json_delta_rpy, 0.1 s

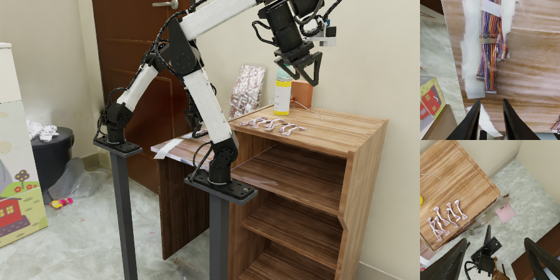R 135 -416 394, 37 -31 -88, -64 -77 0, 94. L 436 236 47, -2 0 -100, 8 -100 0, 36. Camera -644 -741 523, 73 59 -35, 63 -77 0

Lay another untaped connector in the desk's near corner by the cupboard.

{"left": {"position": {"x": -0.2, "y": -0.1, "z": -1.8}, "grip": 0.37}}
